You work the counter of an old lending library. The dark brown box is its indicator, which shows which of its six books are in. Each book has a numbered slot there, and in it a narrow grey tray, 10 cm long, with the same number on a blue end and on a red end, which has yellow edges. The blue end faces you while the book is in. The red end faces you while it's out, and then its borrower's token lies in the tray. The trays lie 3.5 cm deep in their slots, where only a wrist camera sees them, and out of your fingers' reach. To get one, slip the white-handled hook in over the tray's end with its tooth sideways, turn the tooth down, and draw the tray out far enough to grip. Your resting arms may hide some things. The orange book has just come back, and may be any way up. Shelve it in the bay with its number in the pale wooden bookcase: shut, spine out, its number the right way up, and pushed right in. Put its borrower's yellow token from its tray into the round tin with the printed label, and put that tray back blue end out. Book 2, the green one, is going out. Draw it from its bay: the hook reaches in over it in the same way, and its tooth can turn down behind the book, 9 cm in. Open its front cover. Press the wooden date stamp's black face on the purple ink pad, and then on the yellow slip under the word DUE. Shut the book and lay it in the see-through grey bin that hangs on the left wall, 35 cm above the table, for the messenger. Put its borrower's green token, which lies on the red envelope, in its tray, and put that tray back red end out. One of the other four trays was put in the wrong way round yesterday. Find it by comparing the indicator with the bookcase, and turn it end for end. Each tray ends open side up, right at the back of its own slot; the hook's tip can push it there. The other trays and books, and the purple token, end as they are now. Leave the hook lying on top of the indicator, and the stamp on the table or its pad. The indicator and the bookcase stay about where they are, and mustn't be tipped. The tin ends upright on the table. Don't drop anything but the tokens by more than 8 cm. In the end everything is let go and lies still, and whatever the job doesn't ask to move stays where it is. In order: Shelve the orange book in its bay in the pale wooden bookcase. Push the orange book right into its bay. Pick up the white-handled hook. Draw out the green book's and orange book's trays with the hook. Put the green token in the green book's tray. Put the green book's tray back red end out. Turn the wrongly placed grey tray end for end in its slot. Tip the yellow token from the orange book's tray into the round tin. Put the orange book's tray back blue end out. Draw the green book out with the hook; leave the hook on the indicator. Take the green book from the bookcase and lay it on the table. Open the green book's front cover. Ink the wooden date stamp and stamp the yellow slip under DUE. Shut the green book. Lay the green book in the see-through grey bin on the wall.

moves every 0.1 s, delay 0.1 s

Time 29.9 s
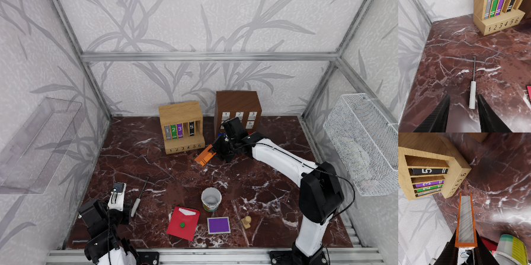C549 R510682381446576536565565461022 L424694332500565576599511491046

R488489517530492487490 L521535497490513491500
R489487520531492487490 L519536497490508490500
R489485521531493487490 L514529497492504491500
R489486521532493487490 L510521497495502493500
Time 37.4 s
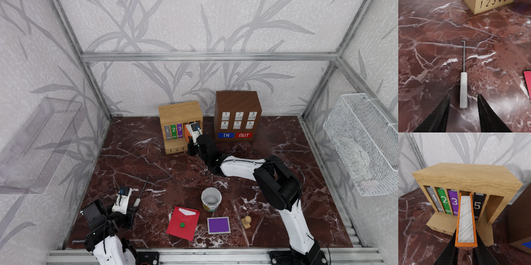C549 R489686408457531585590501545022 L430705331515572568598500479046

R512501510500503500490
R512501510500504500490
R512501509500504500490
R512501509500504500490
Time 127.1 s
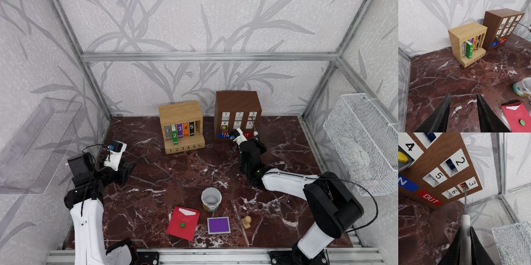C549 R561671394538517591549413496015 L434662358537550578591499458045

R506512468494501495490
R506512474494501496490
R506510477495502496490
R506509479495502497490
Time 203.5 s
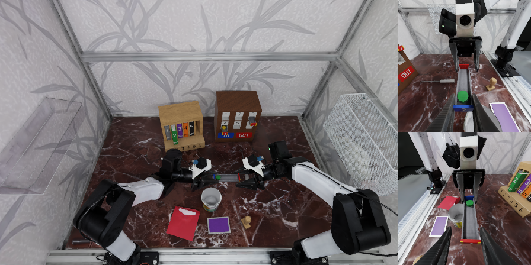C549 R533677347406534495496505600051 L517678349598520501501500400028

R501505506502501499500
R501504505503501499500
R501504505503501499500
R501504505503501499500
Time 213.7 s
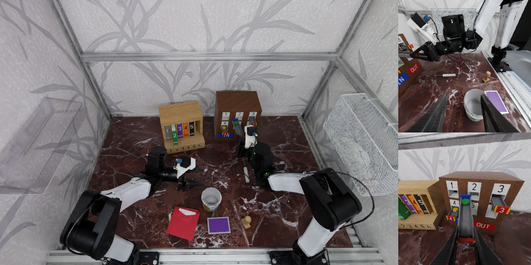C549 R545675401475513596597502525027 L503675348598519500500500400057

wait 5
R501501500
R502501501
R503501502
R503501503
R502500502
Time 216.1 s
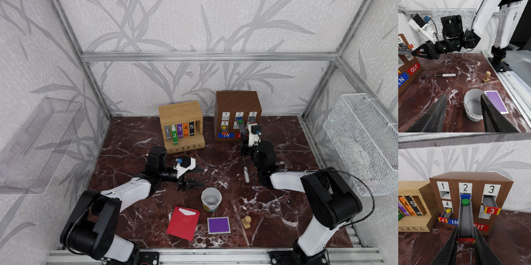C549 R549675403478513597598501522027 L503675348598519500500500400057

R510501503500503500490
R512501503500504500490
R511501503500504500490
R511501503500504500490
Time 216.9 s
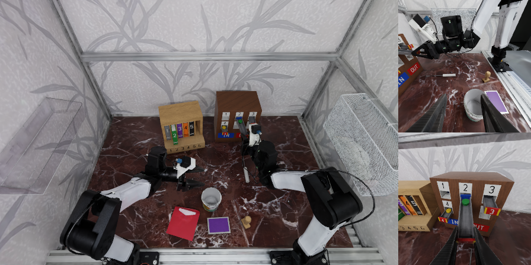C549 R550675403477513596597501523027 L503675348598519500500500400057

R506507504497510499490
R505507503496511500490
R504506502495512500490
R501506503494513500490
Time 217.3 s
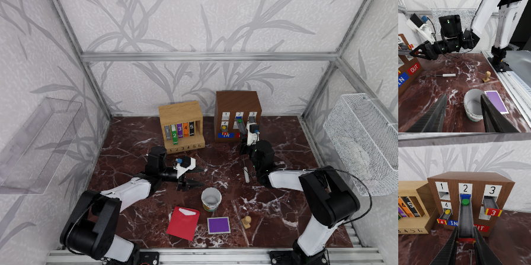C549 R548675404482514597598500518027 L503675348598519500500500400057

R504507502495512500490
R505507502494511500490
R504507501494510500490
R502506502494510500490
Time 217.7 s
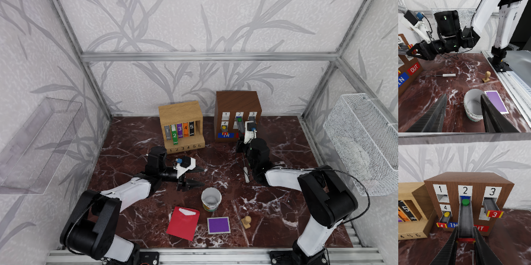C549 R547674405488516598599501512027 L503675348598519500500500400057

R503507501494509500490
R502506502495507500490
R501505502495506500490
R499504503494506500490
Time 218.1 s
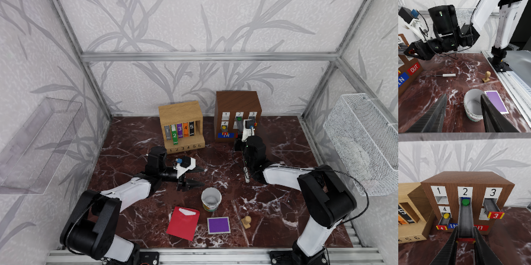C549 R546673407493519598600501507027 L503675348598519500500500400057

R500505501495505500490
R500505503495505500490
R500506504495504500490
R499505506495504500490
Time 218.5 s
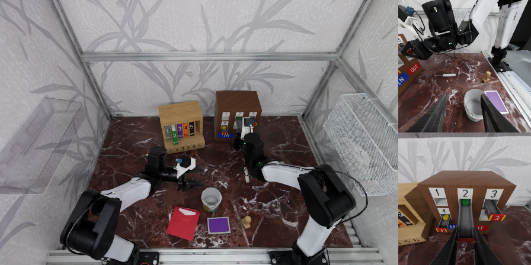C549 R546673408496522598600500504027 L503675348598519500500500400057

R499505506495504500490
R499506504495504501490
R500506504495503501490
R500506504496503500490
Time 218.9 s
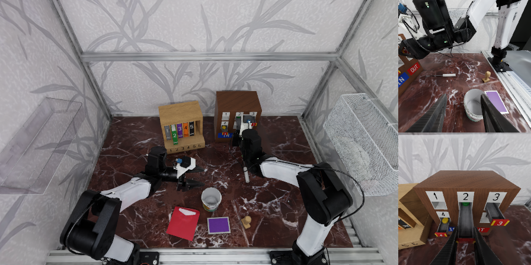C549 R545672411497524597600501503027 L503675348598519500500500400057

R501506506496502500490
R501506507495502500490
R500506507495501500490
R499506506495501500490
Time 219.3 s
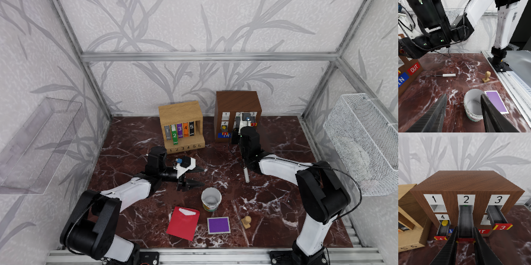C549 R545672413499526597600500501027 L503675348598519500500500400057

R500506506496500501490
R500506506496500501490
R500506507496500501490
R499506508495500500490
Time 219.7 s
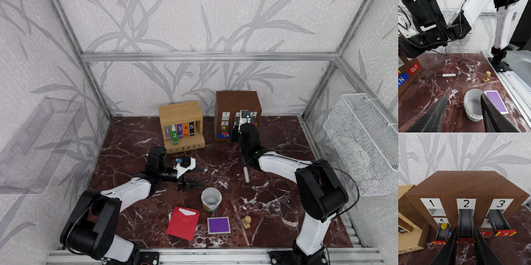C549 R545672415498527596600500502027 L503675348598519500500500400057

R499505508495500500490
R499506506495500500490
R500506506496500501490
R500506506496500501490
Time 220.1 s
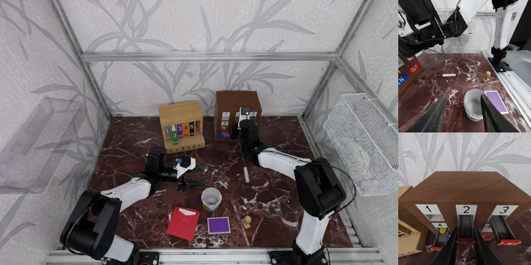C549 R545671418498530596600500502027 L503675348598519500500500400057

R500506507496499501490
R500506506496499501490
R499506504496500500490
R499506503496500500490
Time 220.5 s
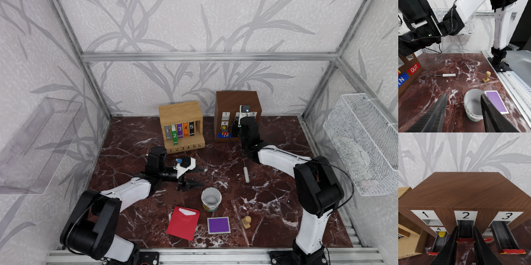C549 R545671421497531595600501503027 L503675348598519500500500400057

R499507501496500500490
R499507500497500500490
R499507499
R499507499
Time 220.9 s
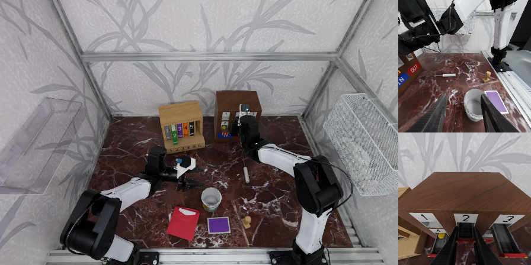C549 R545671421497532595600500503027 L503675348598519500500500400057

R500507499
R500507499
R499507499
R499507499
R499507499
R499506499
R499506499
R499506499
R499506499
R499506499
R499506499
R500504499
R500502499
hold
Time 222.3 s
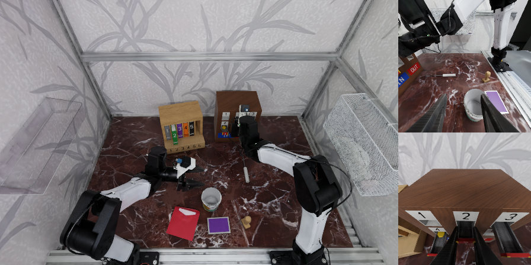C549 R545672421498533594600500502027 L503675348598519500500500400057

hold
R500501499500500501523
R499501499499500501523
R500501499500500500520
hold
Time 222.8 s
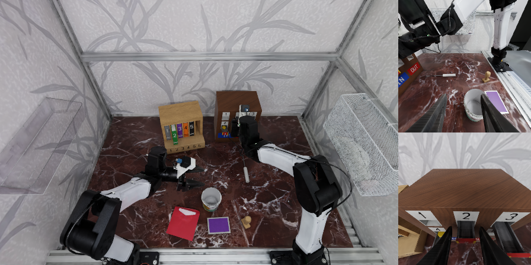C549 R545673421497534594600501503049 L503675348598519500500500400057

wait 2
R500499494
R501498488
R502496475
R503491464
R502481464
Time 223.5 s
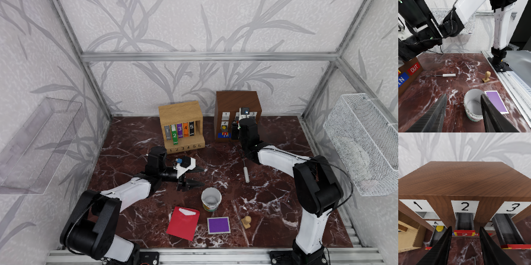C549 R545676418498537593600499503049 L503675348598519500500500400057

R501475471504501502500
R511479479501502502500
R519486482498503500500
R530490481494503499500
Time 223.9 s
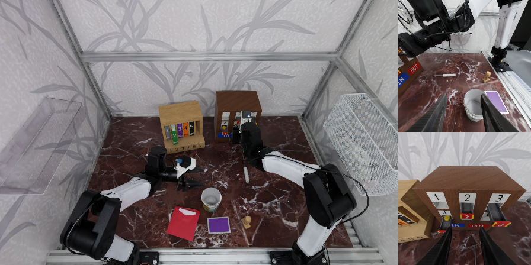C549 R545670409496535594600501504049 L503675348598519500500500400057

R534491480492502498500
R535492481491502498500
R525496483492500499500
R518501489493499499500
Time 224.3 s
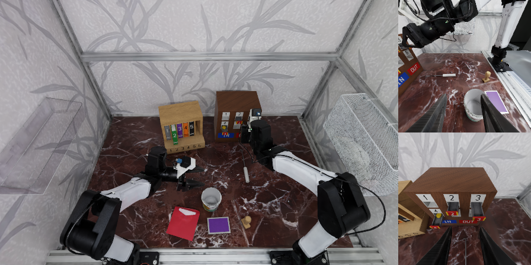C549 R555666406499540591600500501049 L503675348598519500500500400057

R515503494494499499500
R515501498495499499500
R512496499497499500500
R506493502
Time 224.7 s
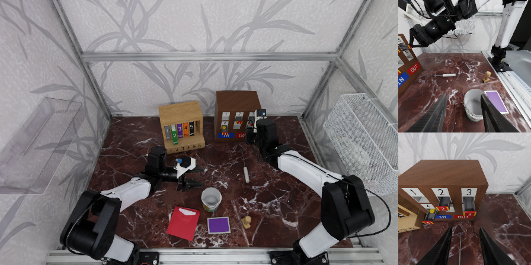C549 R560669405500547588600500500049 L503675348598519500500500400057

R502492505
R501493506
R502497508501499500500
R502501506
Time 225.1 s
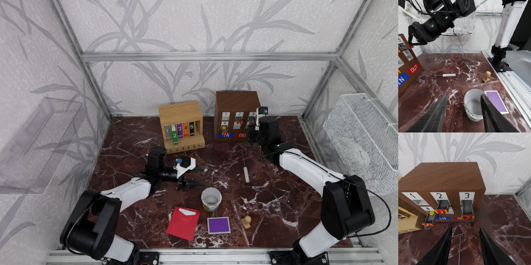C549 R560667407498546589600502501049 L503675348598519500500500400057

R502501504
R501497504
R501494503
R501494503
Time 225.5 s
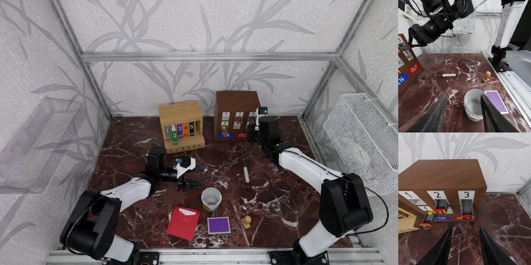C549 R560669408498547588600502501049 L503675348598519500500500400057

R501495502
R501495502
R501495502
R501495502
R501495502
R501495502
R501495502
R501495502
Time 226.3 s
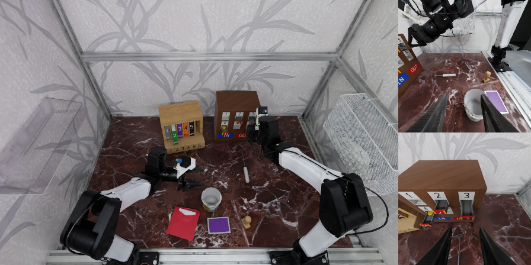C549 R560669408498547588600501502049 L503675348598519500500500400057

R501496502
R500498501
hold
hold
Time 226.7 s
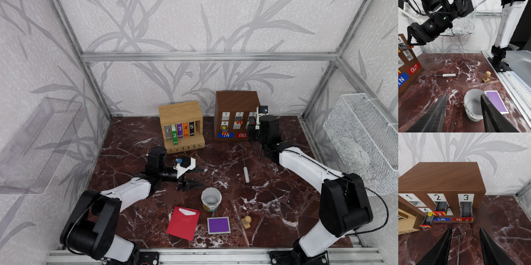C549 R561668408498546589600501502049 L503675348598519500500500400057

hold
R500501503
R500503505
R501503505
R501503506
R500502507
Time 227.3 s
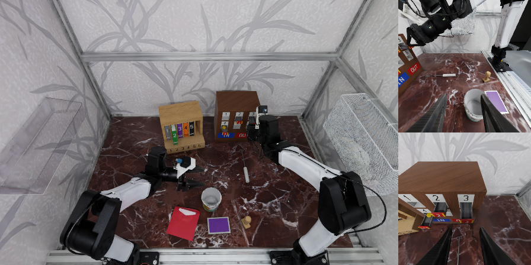C549 R561669410498546589600501502049 L503675348598519500500500400057

R500502509
R500503509
R500504509501499500500
R500502507
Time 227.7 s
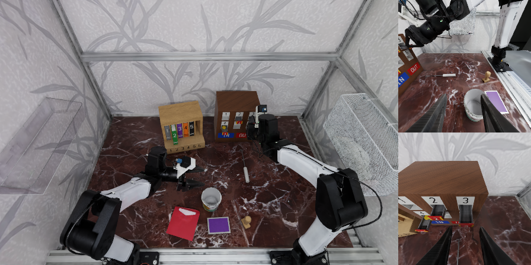C549 R561670412498546589600501502049 L503675348598519500500500400057

R500502507
R500502508
R500502509
R500503509
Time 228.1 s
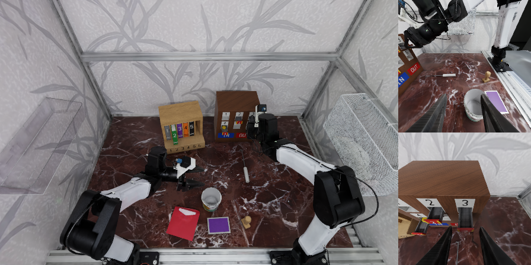C549 R561671415498545589600501502049 L503675348598519500500500400057

R500503508501500501500
R499503508
R499503507
R499501505
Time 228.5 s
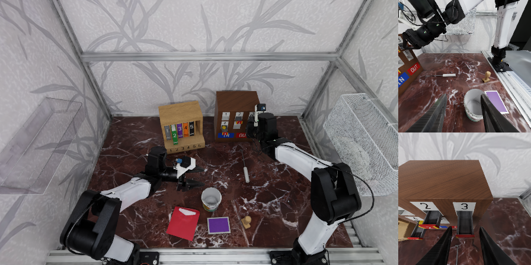C549 R561672417498545589600501502049 L503675348598519500500500400057

R500500502
hold
hold
R500499501501500500460
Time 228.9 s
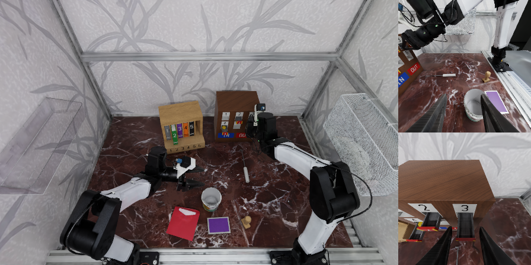C549 R561673417497545589600501502049 L503675348598519500500500400057

R500499501501500500460
R500500501500500500469
R500501500500500500473
R500501500500500500473
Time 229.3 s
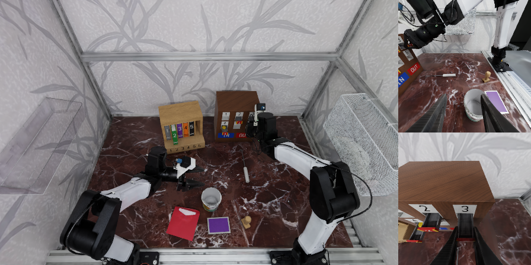C549 R561672418497544590600501502027 L503675348598519500500500400057

R500501500500500500473
R500501496 L499500501498498500495
R500501491 L498501502496496501495
R501501480 L496503505492490502500
R501502468 L494505507488486503500
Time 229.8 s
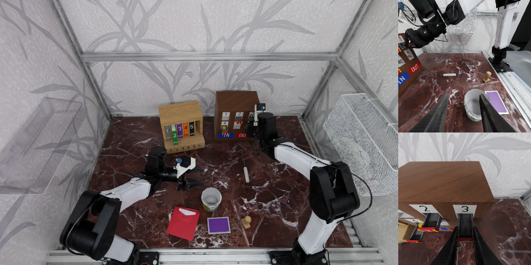C549 R561672417497544590600502502027 L503676349598520503503497400053

R502501458 L492506509485482504500
R504500454 L491506511483479504500
R504500457 L491507512482478504500
R503500460 L491509512480477504500
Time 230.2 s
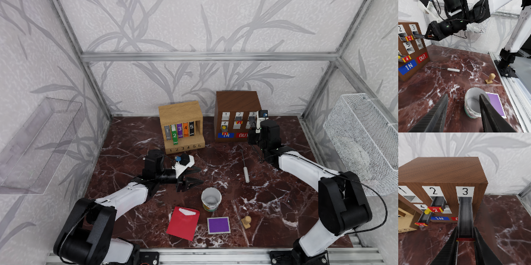C549 R561673405496544590600501504027 L500676351595525517521485403053

R503500470 L491511512479477504500
R503500478 L490512511478477505500
R499505481498500500490 L491513509478478505500
R495511478497497500490 L490514508478478505500
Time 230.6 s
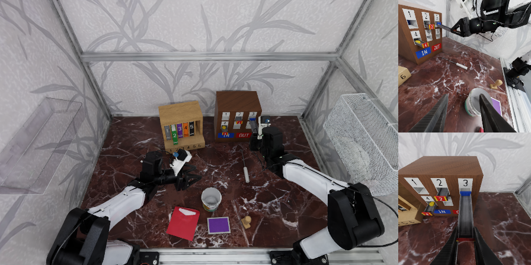C549 R562672400496543590600501504027 L497677354590531531540473413053

R488517469497491500490 L491514509479478505500
R482520463497486500490 L491512509480479504500
R481516467498485500490 L493507508484483503500
R478513467500483500490 L493503509486484503500
